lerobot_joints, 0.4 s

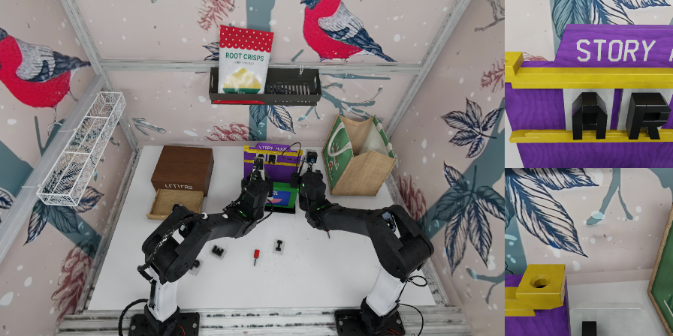R joints 30 103 52 43 36 5, 476 -148 196, 99 -11 -13, -11 -99 0, 6. L joints -45 109 60 37 -36 -8, 446 16 191, 98 -12 -17, -12 -99 2, 31. Camera -128 72 919, 63 -3 -78, -2 -100 2
{"right_j1.pos": 30.0, "right_j2.pos": 102.8, "right_j3.pos": 52.2, "right_j4.pos": 42.7, "right_j5.pos": 35.7, "right_j6.pos": 4.6, "right_grip.pos": 7, "left_j1.pos": -44.6, "left_j2.pos": 109.0, "left_j3.pos": 60.5, "left_j4.pos": 37.4, "left_j5.pos": -35.7, "left_j6.pos": -8.1, "left_grip.pos": 33}

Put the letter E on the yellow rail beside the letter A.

{"right_j1.pos": 31.0, "right_j2.pos": 104.1, "right_j3.pos": 53.7, "right_j4.pos": 41.7, "right_j5.pos": 37.2, "right_j6.pos": 4.6, "right_grip.pos": 0, "left_j1.pos": -46.6, "left_j2.pos": 99.2, "left_j3.pos": 62.4, "left_j4.pos": 7.4, "left_j5.pos": -41.8, "left_j6.pos": -30.7, "left_grip.pos": 43}
